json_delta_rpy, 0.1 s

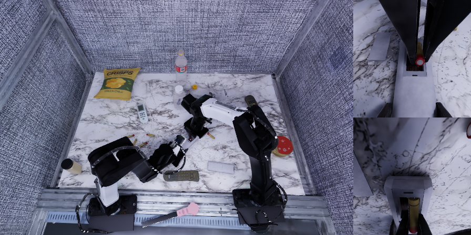R 285 -55 36, -17 19 -97, -73 -69 -1, 9. L 242 -1 13, 59 -63 -51, -73 -68 0, 44. Camera -100 20 882, 51 0 -86, -5 -100 -3

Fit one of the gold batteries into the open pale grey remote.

{"right": {"grip": 0.24}, "left": {"grip": 0.22}}
